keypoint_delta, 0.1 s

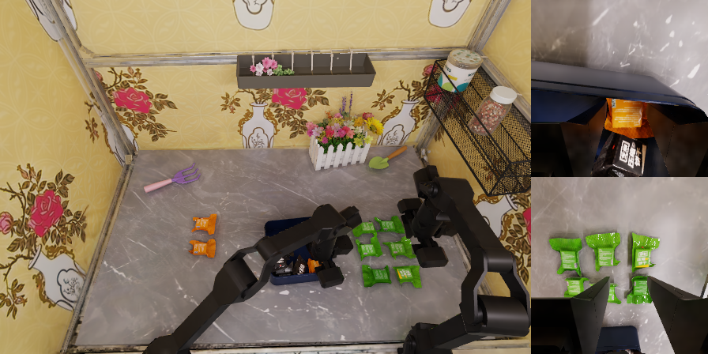R 388 772 389, 5 100 -1, 4 -1 -100, 44. L 145 881 379, 1 100 -3, 24 -3 -97, 44. Camera 898, -1 78 63, 100 1 0

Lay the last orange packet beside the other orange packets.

R500500500500500496500500505 L500501500499499505501499496
